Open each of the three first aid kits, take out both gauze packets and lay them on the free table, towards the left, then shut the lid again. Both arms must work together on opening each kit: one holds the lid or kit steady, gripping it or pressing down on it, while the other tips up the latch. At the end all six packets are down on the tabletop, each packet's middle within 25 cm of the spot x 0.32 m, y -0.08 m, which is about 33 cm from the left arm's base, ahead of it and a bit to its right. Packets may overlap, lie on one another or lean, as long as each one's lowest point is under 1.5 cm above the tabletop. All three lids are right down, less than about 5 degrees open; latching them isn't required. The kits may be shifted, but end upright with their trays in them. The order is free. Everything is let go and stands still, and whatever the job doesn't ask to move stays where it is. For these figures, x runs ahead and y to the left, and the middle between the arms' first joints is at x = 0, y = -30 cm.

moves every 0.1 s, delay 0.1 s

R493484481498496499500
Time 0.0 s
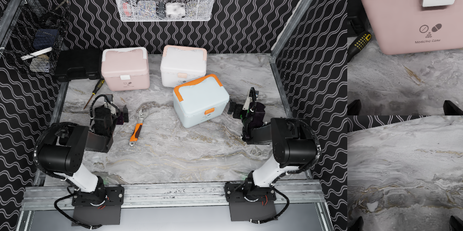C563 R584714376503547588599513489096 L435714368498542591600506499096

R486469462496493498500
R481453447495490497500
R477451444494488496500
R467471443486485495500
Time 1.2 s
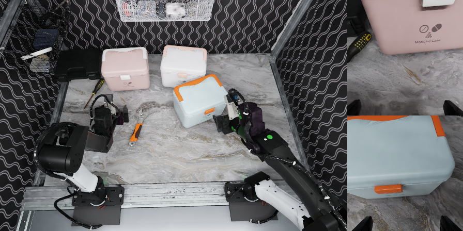C563 R550686343471565570594504535073 L435714368498542591600506499096

R490490496498496496495
R495491498500498497500
R498491500
R500491502
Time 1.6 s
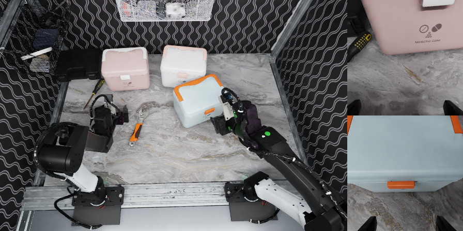C563 R547686341470569565592503539066 L435714368498542591600506499096

R500490502
R499490502
R499489502
R499489503
R499489503
R499489503
R499489503
R499489503
R499489503
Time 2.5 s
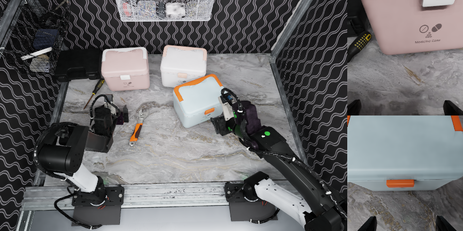C563 R547686341471570565592502539066 L435714368498542591600506499096

R499490502
R500494501
R501498500
hold
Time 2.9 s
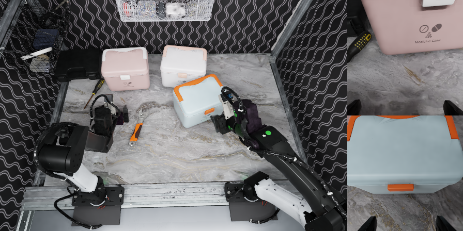C563 R547684342471569567592502539066 L435714368498542591600506499096

hold
R496508506
R491517512
R487524516
R487526515
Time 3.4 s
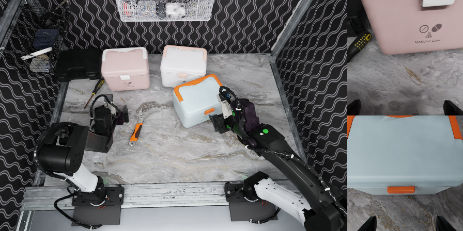C563 R545686344471570566592501540066 L435714368498542591600506499096

R490520513503500501500
R492513513504501502495
R493509513504501502495
R494509512503501502500
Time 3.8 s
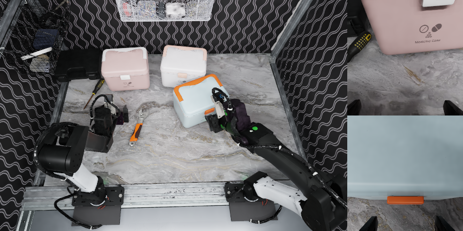C563 R543693347471570566592500540063 L435714368498542591600506499096

R496509508
R497509506
R497509506
R497511507
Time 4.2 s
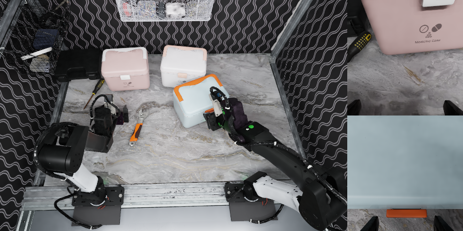C563 R541694350471568567592500540062 L435714368498542591600506499096

R498512507
R499509504
R500506502
R500504502
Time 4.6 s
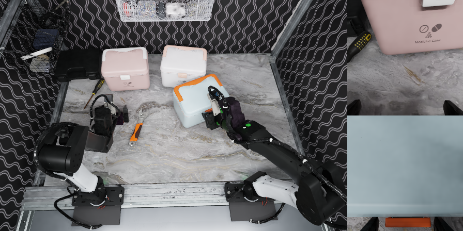C563 R540696352471569567592499540062 L435714368498542591600506499096

R500504501
R500504501
R500504501
R500504501
R500504502
R500504501
R500503501
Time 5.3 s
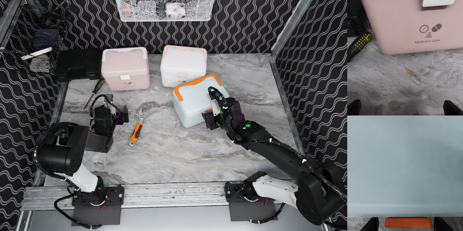C563 R540696352471568567592500540062 L435714368498542591600506499096

R501502501
R501502500
R501502500
hold
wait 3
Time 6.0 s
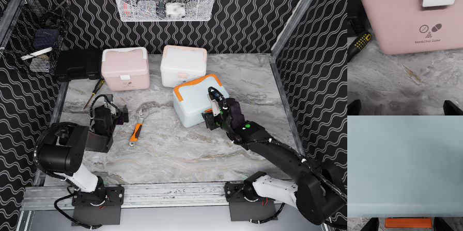C563 R540697352471568567592500540062 L435714368498542591600506499096

hold
hold
hold
R499501500499500501491
R499501500499500500491
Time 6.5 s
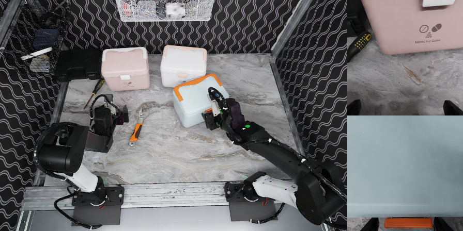C563 R540697352471568567592500540060 L435714368498542591600506499096

R499501500499500500482
R500500500500500500482
R500500500500500500482
R500500500500500500482
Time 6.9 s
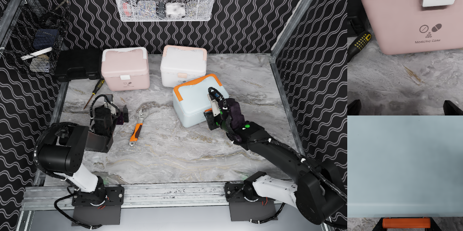C563 R540697352471568568592500539042 L435714368498542591600506499096

R500500500500499500491
R500500500500500500491
R510500498500497500491 L524490497498506501492
R521499496501495499490 L548480493495512502492
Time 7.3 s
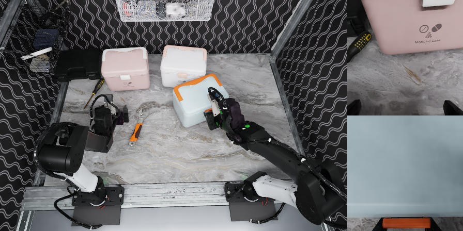C563 R540697352471568568592500540042 L435714368499542591600506498095

R533500493500492499490 L568470491493517502487
R540500489500491499490 L570467492492517503491
R542500487499488499490 L564477488488515505487
R540500485499486499490 L561487484485514507491
